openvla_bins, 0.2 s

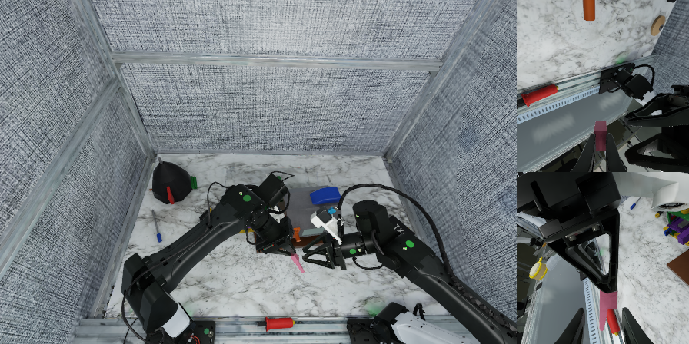R 129 216 657, -92 28 28, 21 -25 95, 35. L 86 213 670, 59 67 45, 81 -48 -34, 11. Camera 900, 3 -63 -78

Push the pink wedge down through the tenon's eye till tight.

125 130 129 128 128 128 98 128 128 128 128 128 128 0
